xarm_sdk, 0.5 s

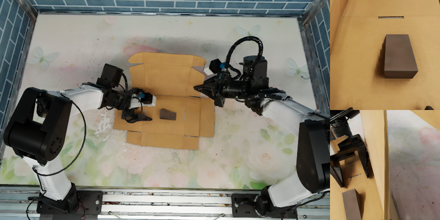R 359 -96 115, 23 90 -38, 93 -31 -18, 2. L 313 68 15, -3 -79 -61, -100 5 -1, 62. Camera 0 9 839, 36 0 -93, 2 -100 0
right.set_servo_cartesian([359.4, -95.8, 114.7, -154.5, -65.0, 48.0])
right.set_gripper_position(20)
left.set_servo_cartesian([312.6, 67.9, 15.5, -179.2, -52.6, -93.4])
left.set_gripper_position(574)

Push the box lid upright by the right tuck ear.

right.set_servo_cartesian([366.0, -96.4, 118.3, -174.9, -69.2, 66.8])
right.set_gripper_position(0)
left.set_servo_cartesian([309.7, 73.5, 3.1, -180.8, -49.1, -91.6])
left.set_gripper_position(570)
